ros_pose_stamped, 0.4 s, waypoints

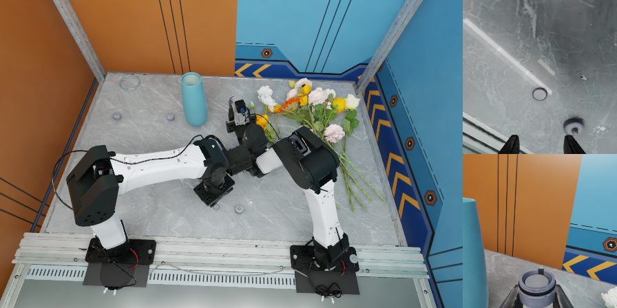R 468 -18 155, 94 32 15, 30 -95 12, 25. L 152 28 80, -1 -1 -100, 70 -72 0, 37. Camera -139 -12 837, 51 0 -86, 3 -100 2
right_pose: {position: {x: 0.4677, y: -0.0179, z: 0.1549}, orientation: {x: -0.636, y: -0.144, z: -0.754, w: 0.079}}
right_gripper: {position: 0.0254}
left_pose: {position: {x: 0.1517, y: 0.0283, z: 0.0797}, orientation: {x: 0.926, y: 0.377, z: -0.008, w: 0.004}}
left_gripper: {position: 0.0371}

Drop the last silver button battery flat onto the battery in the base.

right_pose: {position: {x: 0.4669, y: -0.0162, z: 0.1547}, orientation: {x: -0.635, y: -0.147, z: -0.754, w: 0.082}}
right_gripper: {position: 0.0000}
left_pose: {position: {x: 0.1491, y: 0.0289, z: 0.0476}, orientation: {x: 0.923, y: 0.386, z: -0.001, w: 0.005}}
left_gripper: {position: 0.0378}
